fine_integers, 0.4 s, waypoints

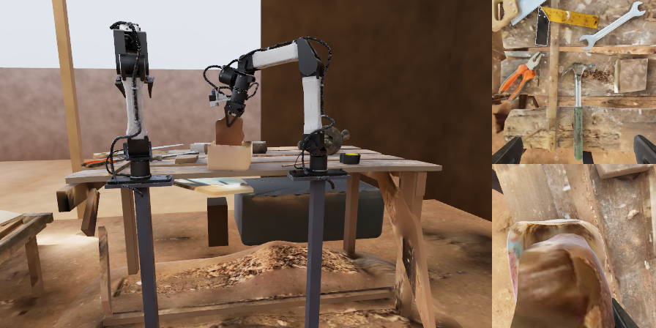R 204 -11 179, 13 30 -95, 96 -27 5, 55. L 278 360 296, 46 1 -89, 1 -100 0, 94. Camera -1000 87 237, 97 -13 -19, -13 -99 -1
20419,-1085,17850,-23485,-17849,-4293,5506,27814,36005,29597,-30473,-149,-7417,9400

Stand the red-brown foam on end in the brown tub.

20535,-832,15928,-23074,-17680,-3899,5084,27810,35999,29605,-30475,-149,-7421,9400
